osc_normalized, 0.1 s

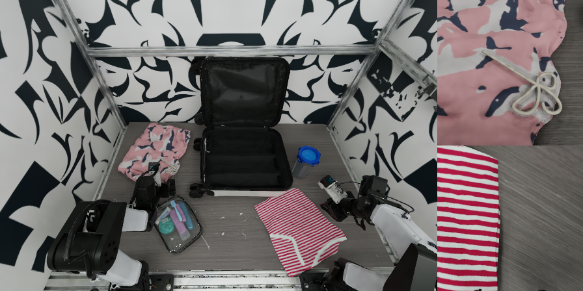R 251 -356 65, 47 18 -87, 50 -86 10, 37. L 370 298 60, 88 0 -47, -1 -100 -3, 94. Camera -50 65 800, 63 -1 -78, -1 -100 1

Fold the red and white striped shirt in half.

[-0.017, 0.000, -0.021, -0.024, 0.038, -0.008, 0.24, 0.000, 0.000, 0.000, 0.000, 0.000, 0.000, -1.00]
